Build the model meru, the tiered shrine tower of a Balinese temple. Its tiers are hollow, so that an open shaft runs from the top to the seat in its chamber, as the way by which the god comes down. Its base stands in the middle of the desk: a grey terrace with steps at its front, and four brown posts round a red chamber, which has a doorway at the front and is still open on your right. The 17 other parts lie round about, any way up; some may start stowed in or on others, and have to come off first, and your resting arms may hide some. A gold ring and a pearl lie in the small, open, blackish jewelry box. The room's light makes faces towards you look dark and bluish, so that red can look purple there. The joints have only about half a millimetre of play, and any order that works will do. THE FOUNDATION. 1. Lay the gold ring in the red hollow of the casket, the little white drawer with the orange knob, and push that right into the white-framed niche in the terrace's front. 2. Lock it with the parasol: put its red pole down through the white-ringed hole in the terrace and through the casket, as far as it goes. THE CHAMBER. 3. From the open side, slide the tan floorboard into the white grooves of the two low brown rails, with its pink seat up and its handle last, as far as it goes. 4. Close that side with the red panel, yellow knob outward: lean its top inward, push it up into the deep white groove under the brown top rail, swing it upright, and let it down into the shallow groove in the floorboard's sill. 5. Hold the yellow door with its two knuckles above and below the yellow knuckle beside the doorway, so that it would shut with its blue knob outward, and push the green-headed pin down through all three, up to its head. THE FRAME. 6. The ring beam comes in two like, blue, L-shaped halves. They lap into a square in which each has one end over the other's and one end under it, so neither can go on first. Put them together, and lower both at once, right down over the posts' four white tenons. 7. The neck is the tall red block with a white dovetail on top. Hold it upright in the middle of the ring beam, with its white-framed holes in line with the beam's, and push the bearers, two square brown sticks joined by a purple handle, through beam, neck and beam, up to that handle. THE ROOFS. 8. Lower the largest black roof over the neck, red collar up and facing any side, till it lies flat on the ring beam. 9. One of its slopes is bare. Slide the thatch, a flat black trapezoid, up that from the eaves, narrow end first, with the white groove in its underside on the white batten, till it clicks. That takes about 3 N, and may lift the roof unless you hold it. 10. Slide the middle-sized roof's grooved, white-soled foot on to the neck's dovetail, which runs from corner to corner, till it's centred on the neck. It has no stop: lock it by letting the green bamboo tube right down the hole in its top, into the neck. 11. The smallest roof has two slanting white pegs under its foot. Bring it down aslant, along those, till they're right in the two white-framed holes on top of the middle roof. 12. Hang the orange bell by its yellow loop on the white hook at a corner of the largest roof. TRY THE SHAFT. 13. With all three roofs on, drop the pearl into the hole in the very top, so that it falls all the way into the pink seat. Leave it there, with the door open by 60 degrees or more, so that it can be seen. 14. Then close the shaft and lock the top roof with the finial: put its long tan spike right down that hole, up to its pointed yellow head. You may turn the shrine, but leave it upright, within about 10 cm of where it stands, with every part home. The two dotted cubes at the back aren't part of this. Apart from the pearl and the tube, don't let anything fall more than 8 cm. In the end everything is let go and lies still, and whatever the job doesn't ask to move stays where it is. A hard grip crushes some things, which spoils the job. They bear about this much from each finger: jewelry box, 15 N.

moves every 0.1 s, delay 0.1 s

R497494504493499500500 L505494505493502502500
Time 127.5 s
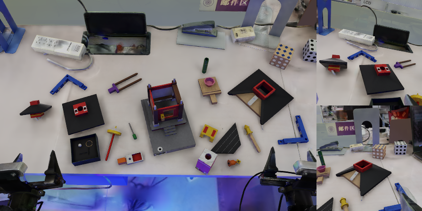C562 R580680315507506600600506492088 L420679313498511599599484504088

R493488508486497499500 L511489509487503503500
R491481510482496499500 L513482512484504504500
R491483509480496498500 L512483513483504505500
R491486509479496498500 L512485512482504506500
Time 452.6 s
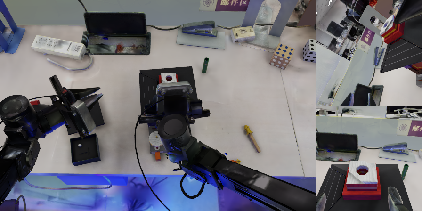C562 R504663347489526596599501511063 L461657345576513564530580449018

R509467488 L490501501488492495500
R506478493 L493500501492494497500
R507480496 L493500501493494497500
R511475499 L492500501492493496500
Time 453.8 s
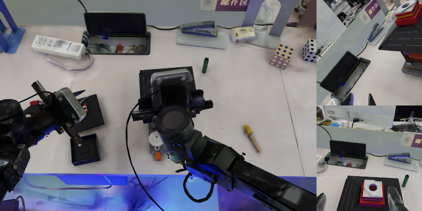C562 R498647342482527595598501518063 L452658344559526576556555438018

R482517498 L493501499494494497500
R484516497501499501500 L492502498493494497500
R480520495 L490501497493492496500
R474529493501498500500 L489501496492491495500
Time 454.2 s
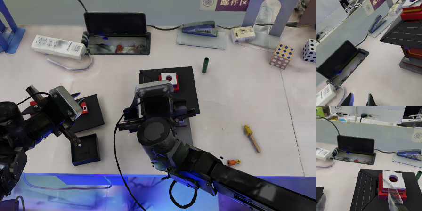C562 R490654340480527594598500521063 L449659342554530579564546439018

R484519496 L492501498494494496500
R485517495 L492502497493494496500
R481520493501500502500 L490501495493492496500
R476529490500498501500 L489501494492490495500
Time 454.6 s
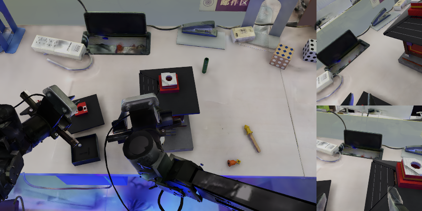C562 R482663337477527594597500524063 L446660340548535581572538441018

R486519495 L492501497494493497500
R486517495 L492502497494493497500
R482521493501500501500 L490502495494492496500
R476529489501498500500 L489502493493491495500
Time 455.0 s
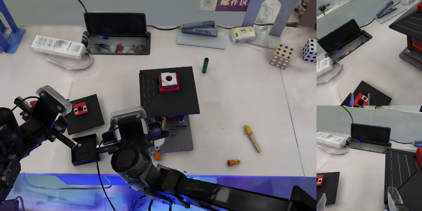C562 R475672333475527593597500526063 L442660338541539582579530446018

R485518494 L492501495495494496500
R485517496501500501500 L492502495494493496500
R481520495501500501500 L490502493494491496500
R475528492500498501500 L488502491493490496500
